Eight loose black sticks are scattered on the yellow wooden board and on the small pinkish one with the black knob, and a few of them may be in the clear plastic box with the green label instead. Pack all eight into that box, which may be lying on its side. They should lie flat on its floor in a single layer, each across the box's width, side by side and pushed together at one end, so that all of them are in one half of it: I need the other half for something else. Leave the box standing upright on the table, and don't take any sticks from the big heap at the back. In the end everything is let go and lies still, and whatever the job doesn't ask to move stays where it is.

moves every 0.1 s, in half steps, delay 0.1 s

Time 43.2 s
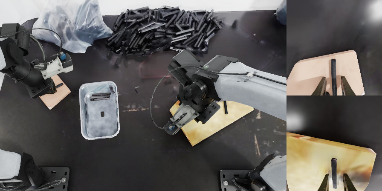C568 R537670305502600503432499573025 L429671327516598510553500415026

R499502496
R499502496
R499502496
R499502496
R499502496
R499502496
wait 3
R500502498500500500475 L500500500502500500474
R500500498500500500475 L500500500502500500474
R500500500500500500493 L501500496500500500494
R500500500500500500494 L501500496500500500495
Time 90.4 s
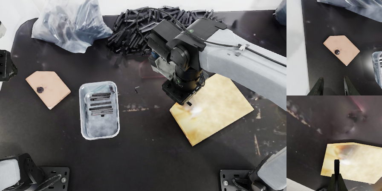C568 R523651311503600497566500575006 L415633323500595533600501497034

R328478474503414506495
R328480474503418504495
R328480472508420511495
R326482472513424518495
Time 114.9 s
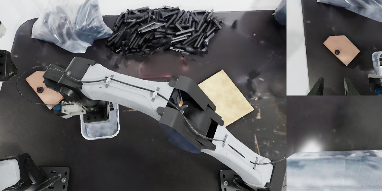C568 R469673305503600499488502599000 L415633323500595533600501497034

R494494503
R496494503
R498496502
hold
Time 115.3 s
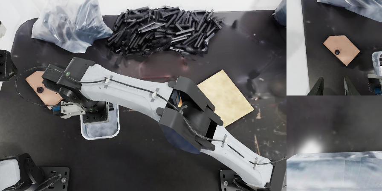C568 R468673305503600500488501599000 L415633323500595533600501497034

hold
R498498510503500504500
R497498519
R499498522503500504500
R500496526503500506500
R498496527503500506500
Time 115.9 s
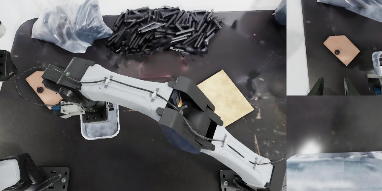C568 R468673305503600500488500599000 L415633323500595533600501497034

R502496526
R504498526
R504496524
R503498520
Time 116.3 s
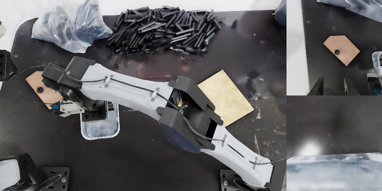C568 R467673306501600501488499599000 L415633323500595533600501497034

R503498518
R503498518
R505498517
R503498518
R505496517
R503496518
R503496518
R503496518
R505498517
R505498517
R504498516
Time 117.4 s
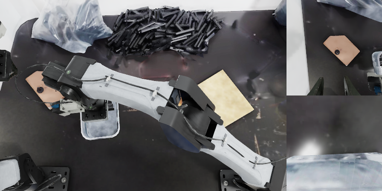C568 R467673307501600501488499599000 L415633323500595533600501497034

R502498514
R502498512
R502498512
R502498512
R502498512
R502498512
R502498512
R502498512
R502498512
R502498512
R503494495500500500500
R507490481497500496500
R500438484501500504500
R489388494506500515500
R489346496510498527500
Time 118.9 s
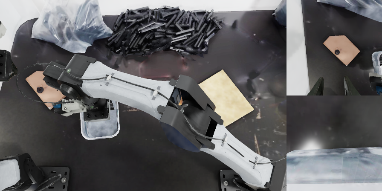C568 R469672306504600500488501599000 L415633323500595533600501497034

R507320491513498532500
R548316481511500535530
R585328471511500533530
R571388477508500523518
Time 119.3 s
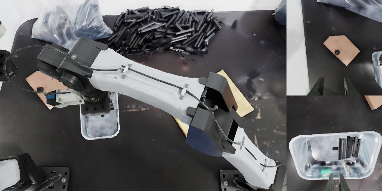C568 R472650305492600505488494599020 L415633323500595533600501497034

R538440486502498514500
R516484496
R514500498
R510496498
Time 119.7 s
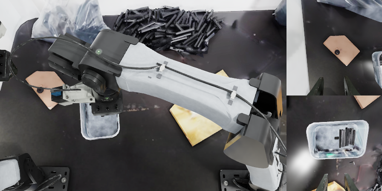C568 R477639302485598508489490599029 L415633323500595533600501497034

R510494498
R508492499
R508492499
R508492499
R508492499
R508492499
R508492499
R508492499
R508492499
R508492499
R508490499
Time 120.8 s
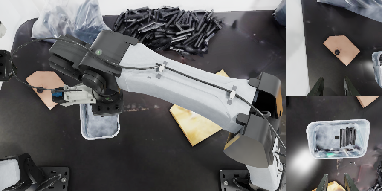C568 R478640302486599508488491599029 L415633323500595533600501497034

R506486499
R504482497
R502480498
R502480498
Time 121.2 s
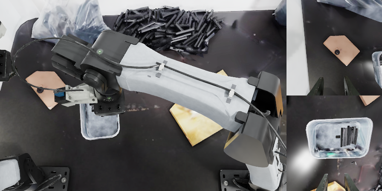C568 R479641302486599506488492599029 L415633323500595533600501497034

R502480498
R502480500
R502480500
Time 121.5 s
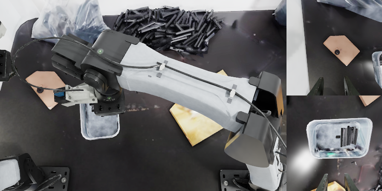C568 R479641302486599506488492599029 L415633323500595533600501497034

done
